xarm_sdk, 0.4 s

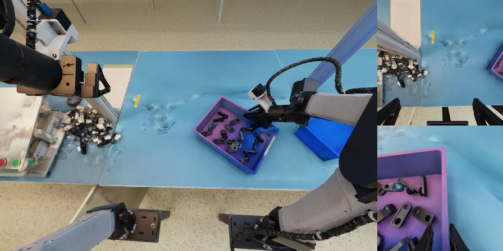R 392 -200 54, 40 64 -66, 79 -60 -10, 23. L 276 251 320, 48 0 -88, -1 -100 -1, 93. Camera 55 3 566, 48 5 -88, 5 -100 -3
right.set_servo_cartesian([392.3, -199.9, 54.2, -171.5, -48.0, 46.6])
right.set_gripper_position(210)
left.set_servo_cartesian([276.0, 251.3, 319.6, -179.6, -28.8, -0.5])
left.set_gripper_position(850)

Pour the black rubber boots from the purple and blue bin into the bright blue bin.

right.set_servo_cartesian([395.8, -201.9, 49.2, -173.5, -47.8, 47.6])
right.set_gripper_position(107)
